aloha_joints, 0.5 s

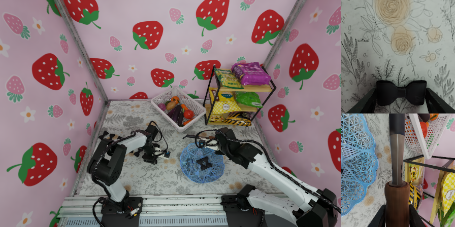R joints 35 58 46 -36 22 -60, 273 -192 176, 72 5 -70, 70 -8 71, 30. L joints -25 99 55 -44 12 80, 245 149 14, -6 -22 -97, -97 26 0, 64. Camera -123 58 885, 63 -1 -77, -2 -100 0
[-0.432, 1.721, 0.955, -0.766, 0.211, 1.399, 0.70, 0.605, 1.020, 0.801, -0.634, 0.385, -1.054, 0.32]

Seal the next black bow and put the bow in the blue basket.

[-0.511, 1.654, 1.216, -0.890, 0.270, 0.832, 0.58, 0.605, 1.018, 0.801, -0.634, 0.385, -1.054, 0.13]
